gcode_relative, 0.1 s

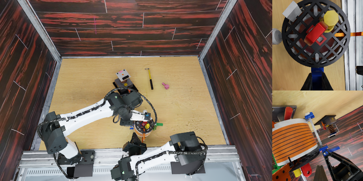R 82 -16 153, 90 0 -43, 21 87 44, 0. L 153 -7 154, -5 -27 -96, -99 13 1, 17. Camera -108 -8 936, 50 -3 -86, -3 -100 1

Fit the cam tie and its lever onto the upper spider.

T2 G91 G1 X-0.2 Y-0.4 Z0.2 A0.1 B-0.1 C-0.2 S0.0
